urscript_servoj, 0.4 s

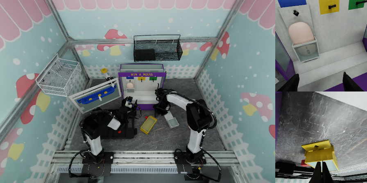R joints 26 111 79 -62 -21 81, 282 -103 57, -21 31 -93, -83 -55 0, 0. L joints -37 105 30 69 -19 7, 390 91 123, 95 -28 -11, -30 -94 -15, 74. Camera -126 37 881, 62 1 -78, 0 -100 -1
servoj([0.4453, 1.9362, 1.3842, -1.0819, -0.3738, 1.4081]) # right
rq_move(255) # right
servoj([-0.6419, 1.8323, 0.5236, 1.1999, -0.3356, 0.1173]) # left
rq_move(50) # left

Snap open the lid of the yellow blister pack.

servoj([0.4453, 1.9362, 1.3842, -1.0836, -0.3738, 1.4081]) # right
servoj([-0.5514, 1.6611, 0.4986, 0.8718, 0.0846, 0.3023]) # left
rq_move(73) # left
